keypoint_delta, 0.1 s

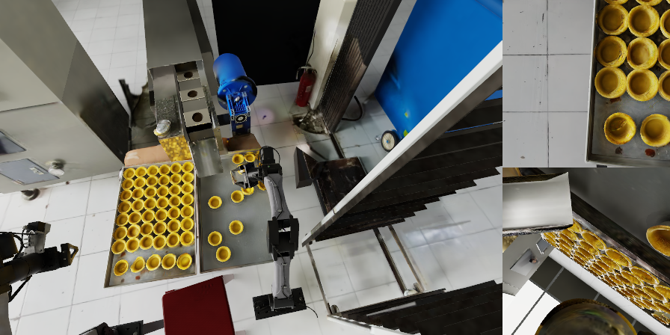R -67 888 465, -80 57 20, 23 59 -78, 56. L -626 769 122, -10 90 43, 98 1 21, 92. Camera 1062, 0 87 50, 100 0 0

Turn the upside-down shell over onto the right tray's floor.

R485500483487493473468449457 L500500500500500500500500500
